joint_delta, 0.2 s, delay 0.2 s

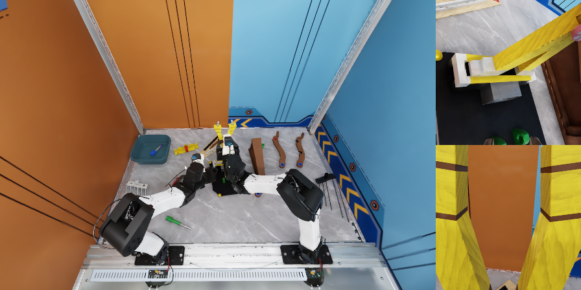R joints 48 113 66 55 41 -4, 439 23 233, 99 12 8, 12 -99 0, 58. L joints -32 84 35 20 3 -44, 347 81 113, 72 -50 -48, -13 -78 62, 26. Camera -129 51 876, 64 1 -76, 0 -100 -1

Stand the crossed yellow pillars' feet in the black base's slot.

R498514485532497500459 L500500500500500500499
